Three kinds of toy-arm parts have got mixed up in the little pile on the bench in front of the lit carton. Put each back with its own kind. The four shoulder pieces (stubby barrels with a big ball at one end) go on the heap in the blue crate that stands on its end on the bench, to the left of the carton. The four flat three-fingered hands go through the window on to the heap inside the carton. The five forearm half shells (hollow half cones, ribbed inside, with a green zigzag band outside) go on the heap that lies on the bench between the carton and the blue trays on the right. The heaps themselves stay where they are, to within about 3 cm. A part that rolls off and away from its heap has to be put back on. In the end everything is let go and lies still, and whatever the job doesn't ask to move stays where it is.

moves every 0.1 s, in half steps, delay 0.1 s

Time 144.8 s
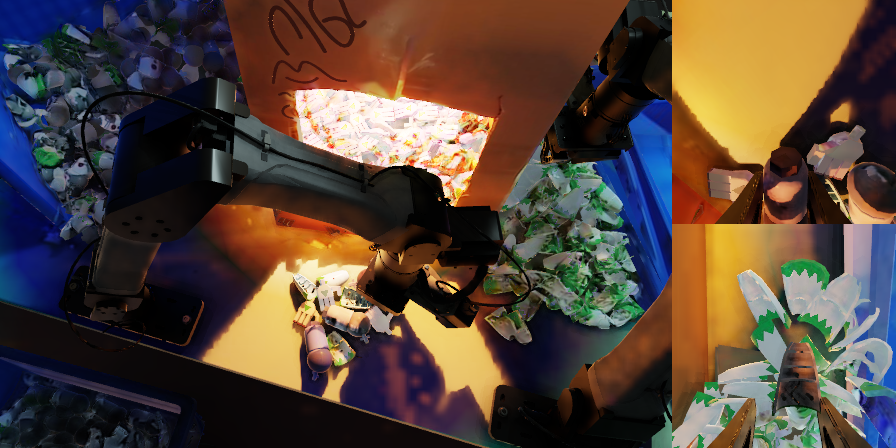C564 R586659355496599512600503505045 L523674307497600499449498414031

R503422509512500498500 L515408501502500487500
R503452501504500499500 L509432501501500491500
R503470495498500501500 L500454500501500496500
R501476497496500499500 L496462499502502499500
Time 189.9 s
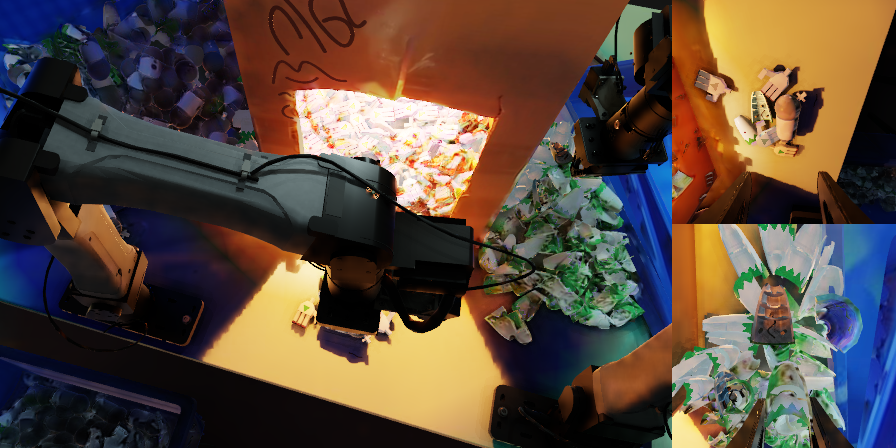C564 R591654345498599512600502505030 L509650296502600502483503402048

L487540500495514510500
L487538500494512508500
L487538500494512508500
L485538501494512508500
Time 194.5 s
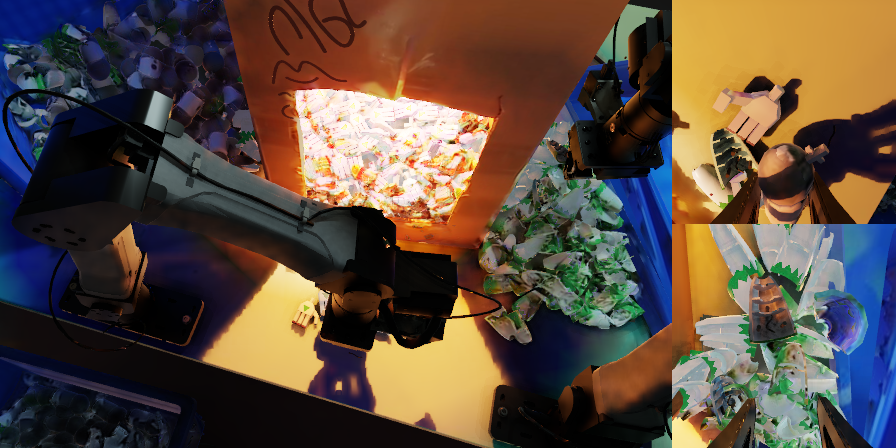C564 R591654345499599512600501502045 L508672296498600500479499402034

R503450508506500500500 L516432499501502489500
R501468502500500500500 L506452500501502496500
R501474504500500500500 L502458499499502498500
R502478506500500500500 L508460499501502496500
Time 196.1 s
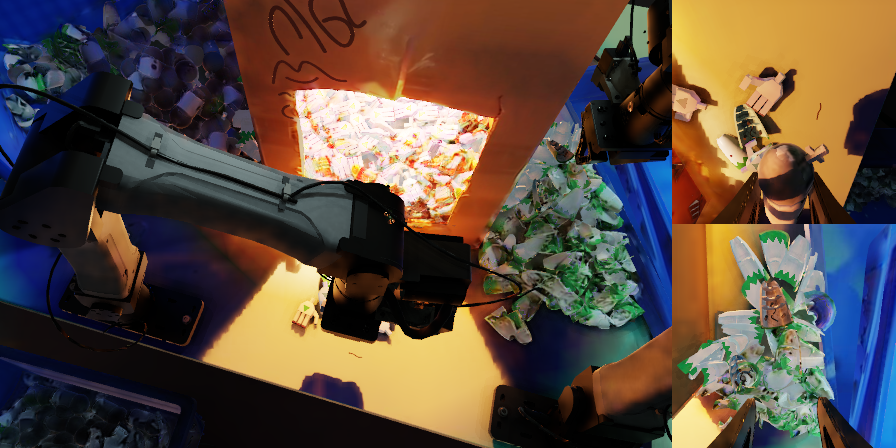C564 R591646345499599512600501502045 L509661296497600500479499402034

hold
hold
hold
L471494508504488501500
L442490517507474502500
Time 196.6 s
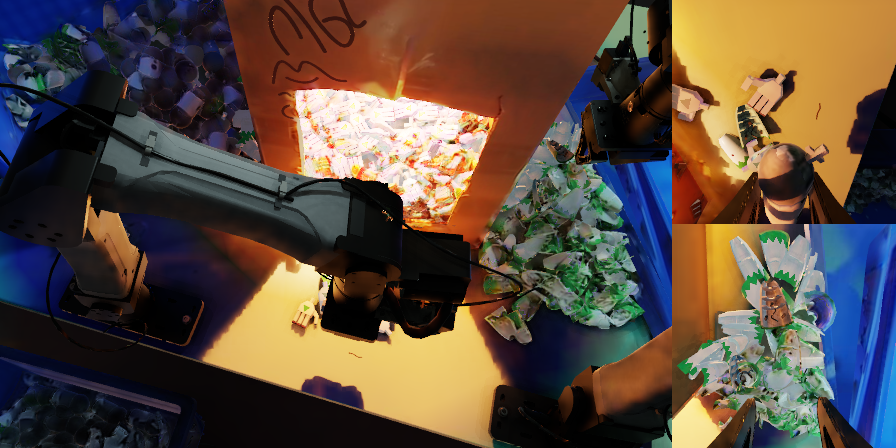C564 R591646345499599512600501502045 L509661296498600499479499402034

L429490520509470503500
L418498525512462504500
L411504530515458508500
L415506530513458508500
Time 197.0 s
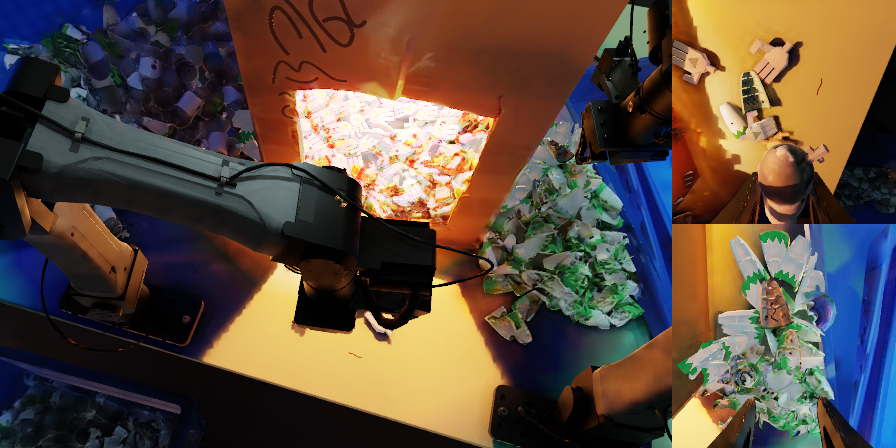C564 R591646345499599512600501502045 L500656297501600501490501400034

L416502532515456506500
L412504534516454505500
L417506534515458508500
L420504537516456505500
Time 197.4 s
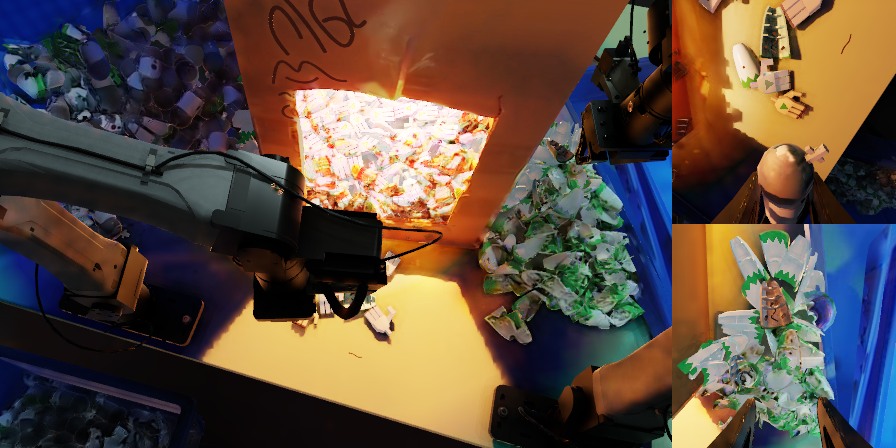C564 R591646345499599512600501502045 L487653301500600505509505401034

L416504539516454505500
L420506537516458505500
R494498470500492500500 L428506537516458503500
R487494443500484500500 L430508538516460505500
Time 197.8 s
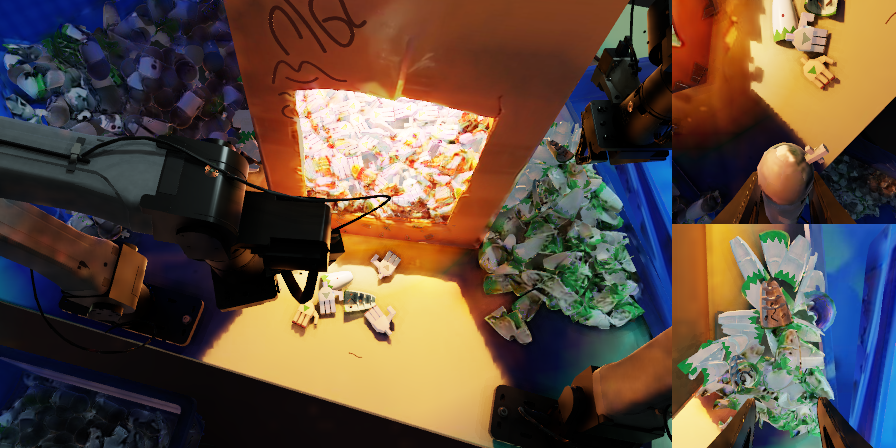C564 R591646345499599512600501502045 L475650305500600510527510404034

R480492414502476499500 L427508539517460507500
R482486428504478501500 L444510534515468506500
R480486429504476501500 L444510535515468506500
R476496422503474501500 L439508539513466506500
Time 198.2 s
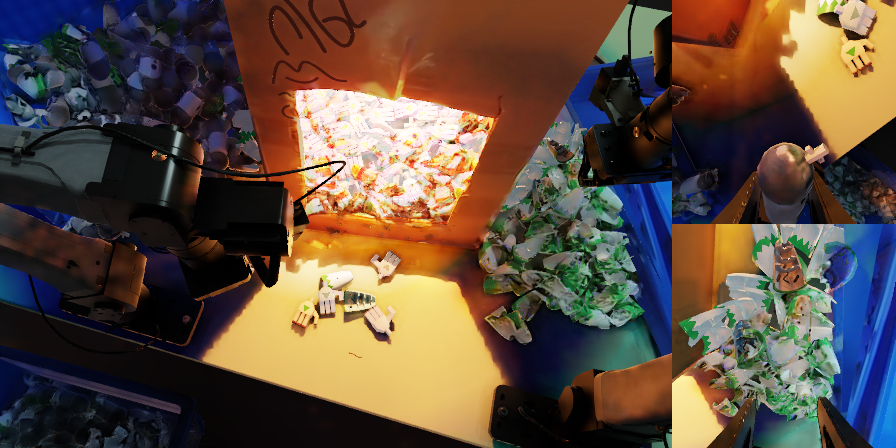C564 R589644335499599513599499510045 L466648309500599514542513410034

R471498406501472502500 L430506544515462506500
R474496429503476503500 L448508534513472506500
R469496432503474503500 L449510538513472508500
R464500424501470502500 L446510546513470508500
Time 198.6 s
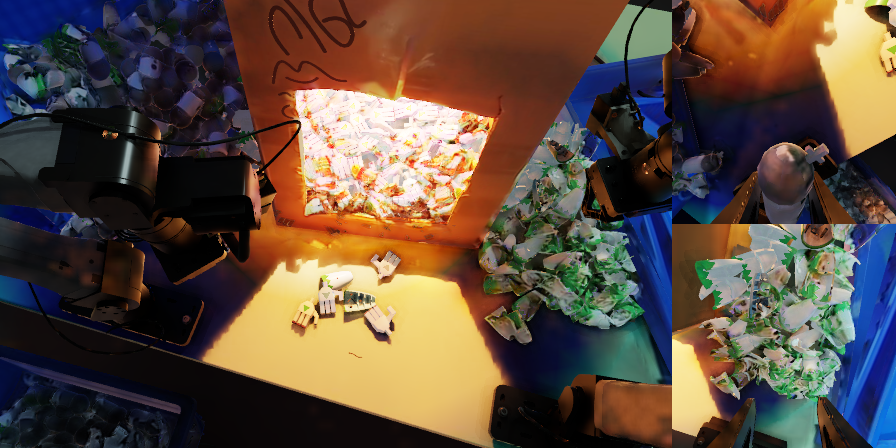C564 R587642324499599514598498521045 L458646314499598517556515418034

R459500408501468502500 L436508553513466508500
R467498433503474503500 L449508542511476509500
R462500437503474503500 L453510541510482511500
R454506431499470503500 L452510546508480512500
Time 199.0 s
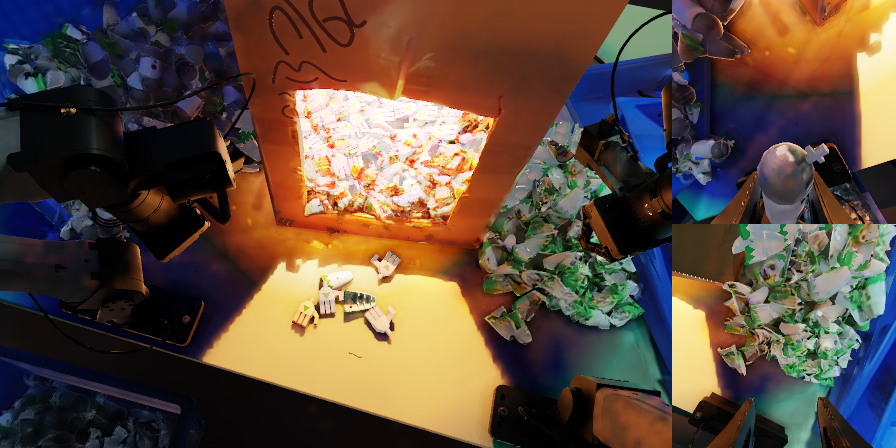C564 R582640313498599515594497534045 L451645320499598521570516431034

R445504417498466501500 L446508552508478512500
R459502442501474502500 L456510538504488513500
R454504456500476500500 L459510541504490513500
R438508460495472497500 L458508550506484511500
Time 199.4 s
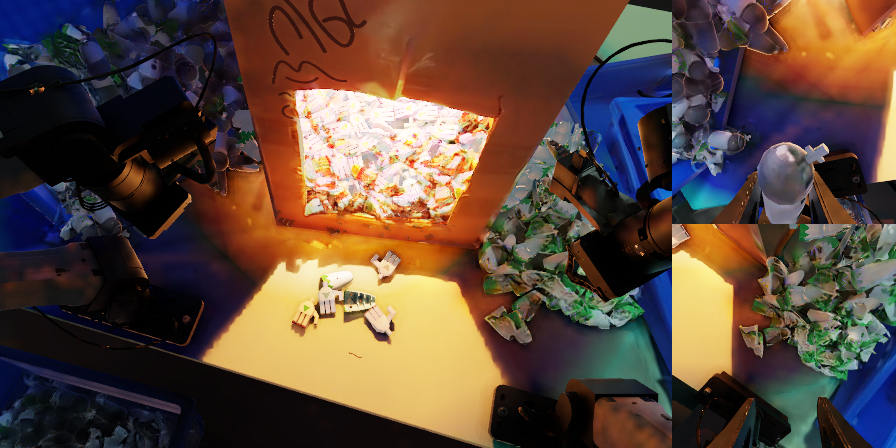C564 R575638303496599515587496549045 L444643327496597524580518442034

R435508456494474496500 L458506552505482509500
R434506467494480496500 L458504556505482509500
R432504479496482495500 L458502563504482507500
R425502485494482494500 L458498565504480505500
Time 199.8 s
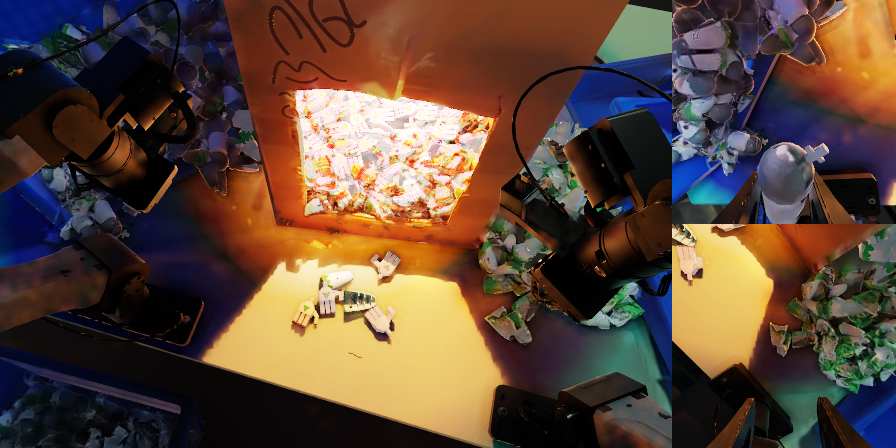C564 R562639298495599511574496567045 L438642336493596528588519457034

R423498496496484495500 L462498563501480504500
R421496503499484496500 L469498565500480500500
R418496508499484496500 L469498565501478497500
R440496510499490498500 L480500547499486498500
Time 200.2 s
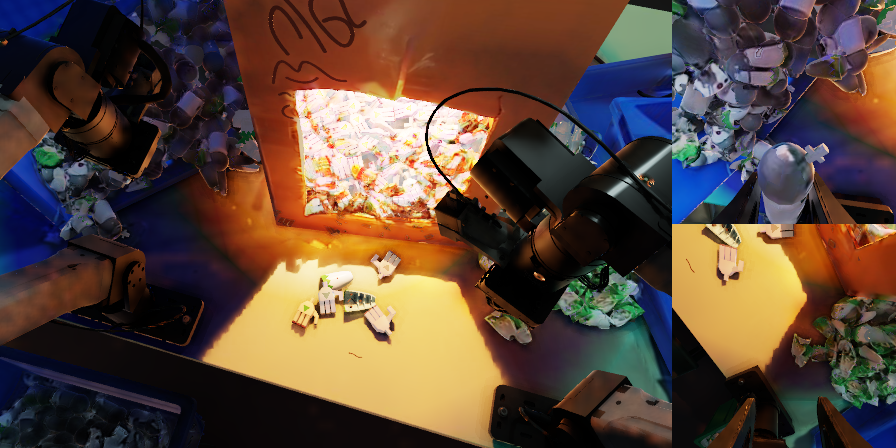C564 R549639296498600506562497578045 L431641346488595530594521472034

R439498512499488498500 L480502547501484497500
R430498513500482500500 L478502554503480497500
R414502514497476499500 L473502564505474496500
R436502511498482501500 L480506547501480496500
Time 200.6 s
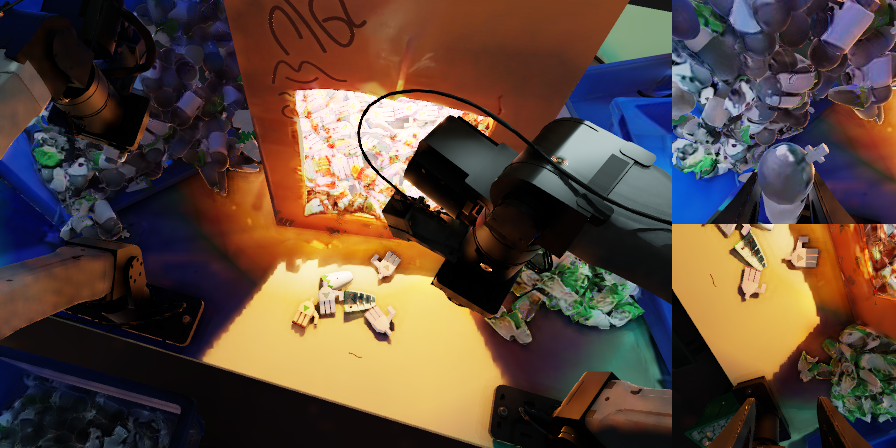C564 R537639298500600503553497585045 L427640354486594531596520483034

R436508511498480501500 L480506547501478496500
R430512513496476501500 L480506553504472494500
R416518513496468501500 L475508563506466492500
R441516507496476501500 L481510544502474493500
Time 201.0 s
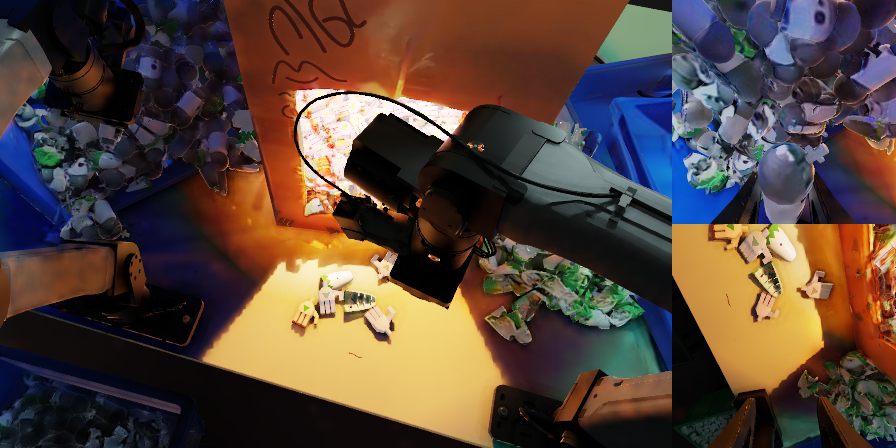C564 R526641300502600502543497590045 L423640362484593533598519494034

R446526508497474503500 L480514540504472492500
R444534510497472503500 L481514544506470492500
R440546510494470502500 L480516547506468492500
R453540503494472500500 L484518539502472493500
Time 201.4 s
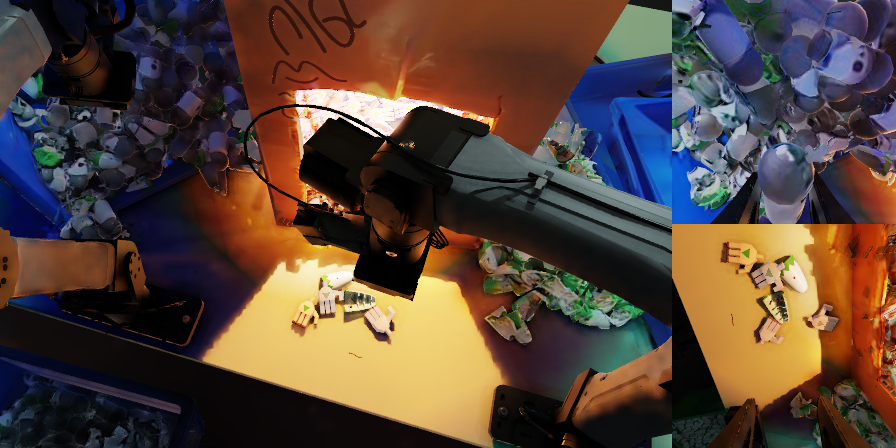C564 R517646303503600501531498595045 L420640368483592534598516507034

R467534503495478504500 L485520532502474493500
R473530503497482505500 L488520527504476494500
R480530498497484505500 L489522523504476494500
R489534493494486502500 L489524518501478496500
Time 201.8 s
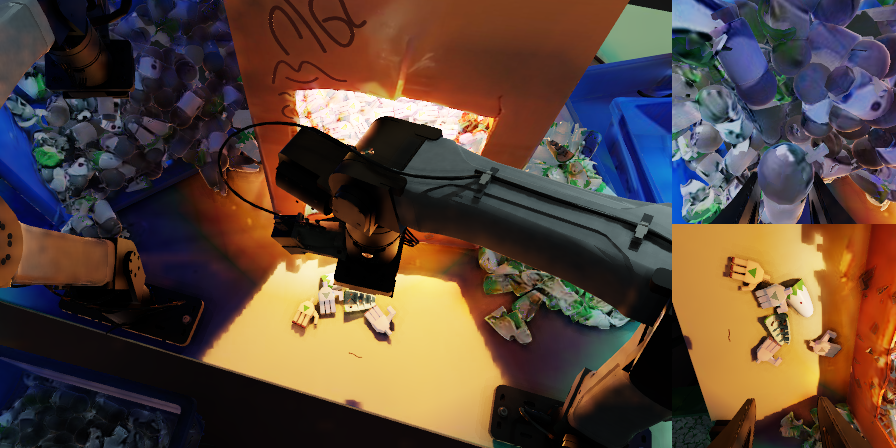C564 R512652305502600501522498598045 L418641373482592536598513517034

R496534489494488500500 L490528514498480494500
R502536487492490496500 L489528512497482497500
R504536486492490496500 L491526511497484497500
R502536487493492498500 L491526509497484497500
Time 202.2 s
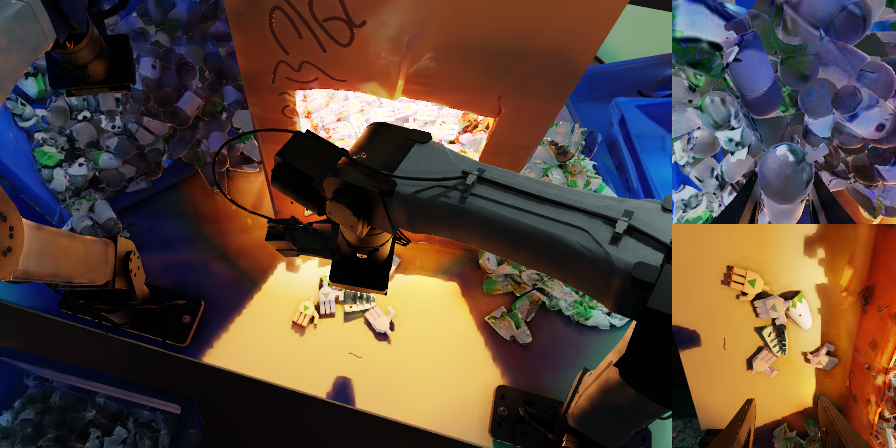C564 R510655306501600502517498598045 L417642375482591537597510524034

R502534487493492498500 L489526510497484499500
R504530486493494498500 L491524509497486499500
R505524484492494496500 L491524505496490499500
R507520483492496496500 L491524503496492499500
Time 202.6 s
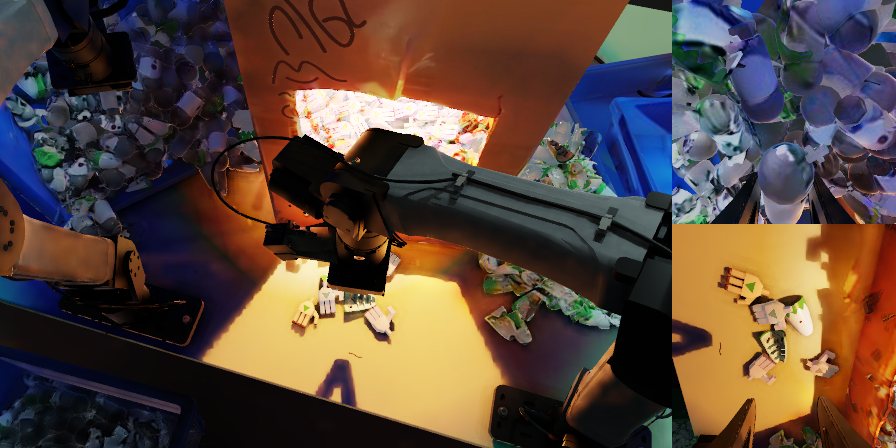C564 R509657307501600502515498599045 L417642376481591537596508528034

R507518483493496498500 L491522503496492501500
R505516484493496498500 L494524502494492502500
R507516483493498498500 L494524500494494500500
R504512486 L493522498494494502500
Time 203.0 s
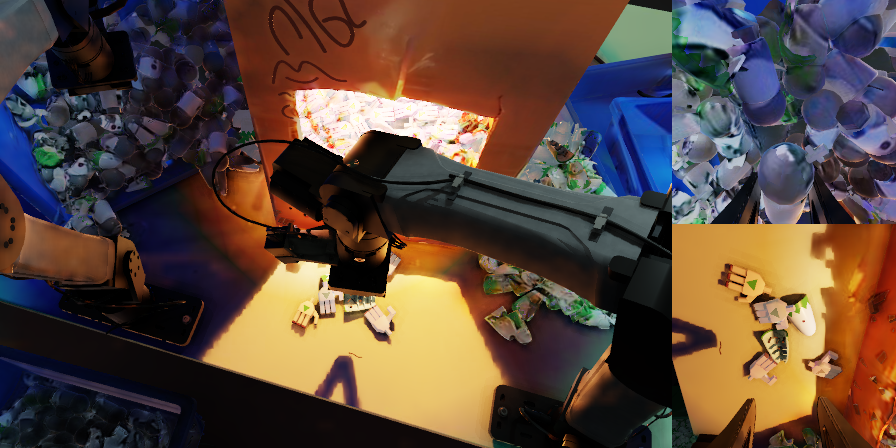C564 R510658306502600500514499599045 L417643377481591537595508529034

R501508491 L495514497
R499504496 L496512495
L498510494
L499508496
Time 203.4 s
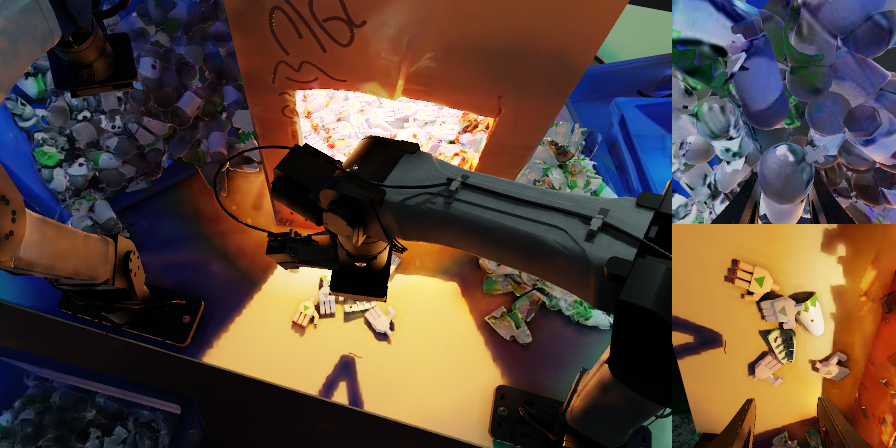C564 R510659305502600498513501599045 L416644377480591535595509531034

L499504498
hold
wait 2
R497522499502488499500
R493544498502478499500
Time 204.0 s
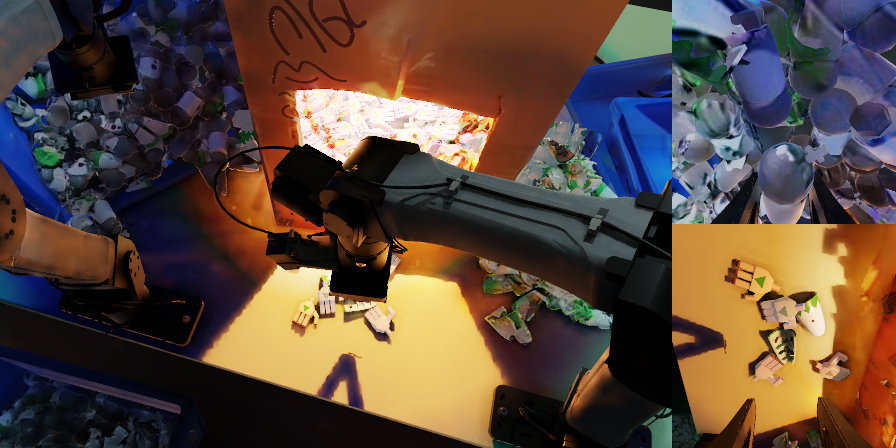C564 R509660305502600499513501599045 L416645376479592534594509532034

R497560497503470495500 L501510502501496497500
R500564500504466492500 L501520502505490496500
R503554503504474494500 L500526500504484494500
R506544504503484495500 L499524498504482494500
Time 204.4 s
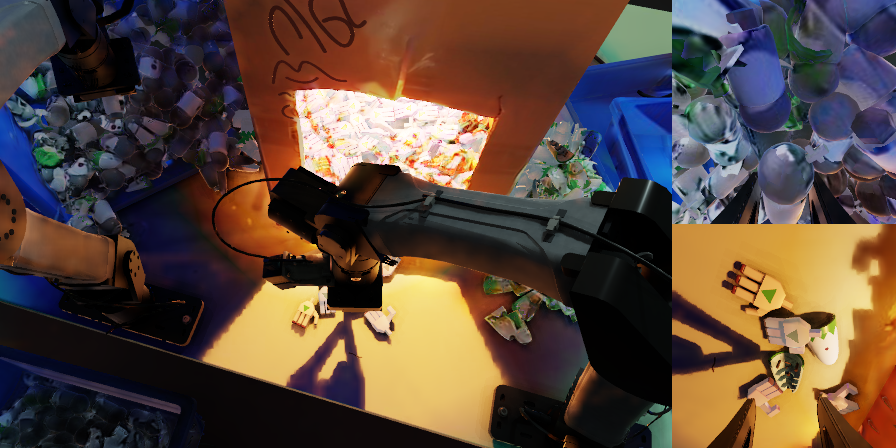C564 R508670304501600499500501600045 L416647377479591536594508534034

R508532506503492495500 L499518503504484494500
R506528506 L499514503503486495500
R506526506 L500508500501490497500
R506524506 L500504500501494497500
